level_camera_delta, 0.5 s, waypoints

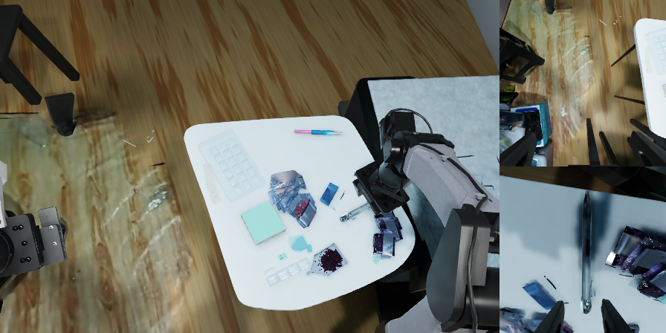R 263 759 299, -4 100 4, 48 6 -88, 37. L -308 492 142, -12 88 47, 97 0 23, 92. Camera 816, 0 89 45, 100 0 0

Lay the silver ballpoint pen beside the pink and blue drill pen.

R501532497500500499499 L500500500
